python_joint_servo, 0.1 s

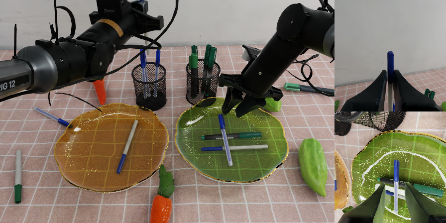R joints 13 126 -106 23 66 2, 452 -113 78, 5 38 -92, 7 -92 -38, 28. L joints -19 111 -83 -1 -22 -5, 564 81 268, 94 -34 -8, -34 -94 7, 9. Camera 6 26 517, 71 1 -70, -1 -100 -3
right.servo_j([0.232, 2.197, -1.849, 0.406, 1.156, 0.026])
right.gripper.move(0.028)
left.servo_j([-0.339, 1.946, -1.440, -0.013, -0.383, -0.085])
left.gripper.move(0.009)

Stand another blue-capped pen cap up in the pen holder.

right.servo_j([0.298, 2.201, -1.883, 0.275, 1.158, 0.150])
right.gripper.move(0.027)
left.servo_j([-0.346, 2.018, -1.393, -0.040, -0.475, -0.063])
left.gripper.move(0.000)
